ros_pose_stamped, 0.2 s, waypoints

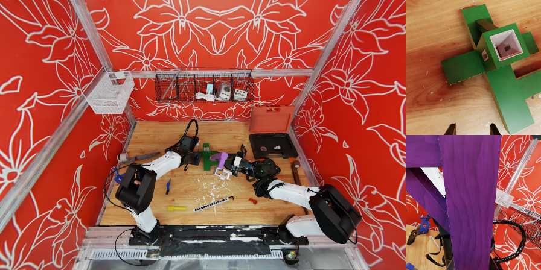R 241 -4 297, 26 93 27, 82 -36 44, 22. L 375 111 76, 47 -26 -84, -34 -94 10, 31. Camera -138 59 881, 65 1 -76, 0 -100 -1
right_pose: {position: {x: 0.2408, y: -0.0040, z: 0.2966}, orientation: {x: -0.380, y: -0.468, z: -0.733, w: 0.316}}
right_gripper: {position: 0.0220}
left_pose: {position: {x: 0.3755, y: 0.1107, z: 0.0763}, orientation: {x: 0.947, y: -0.153, z: 0.265, w: 0.096}}
left_gripper: {position: 0.0313}

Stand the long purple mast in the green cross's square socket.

right_pose: {position: {x: 0.2835, y: 0.0060, z: 0.2954}, orientation: {x: -0.416, y: -0.491, z: -0.676, w: 0.359}}
right_gripper: {position: 0.0000}
left_gripper: {position: 0.0312}
